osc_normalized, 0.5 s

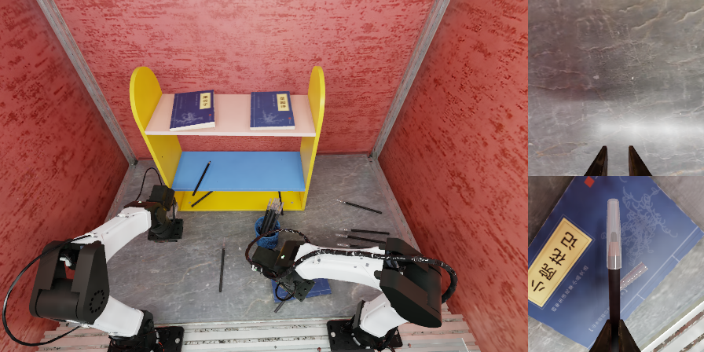R 128 -124 58, 13 -17 -98, -70 -72 3, 7. L 302 281 68, 24 3 -97, 3 -100 -3, 18. Camera -125 -22 855, 66 -2 -75, -3 -100 0

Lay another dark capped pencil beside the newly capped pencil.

[-0.051, 0.449, 0.001, -0.003, 0.002, 0.288, 1.00, 0.002, 0.005, -0.001, -0.003, 0.002, 0.002, 0.59]
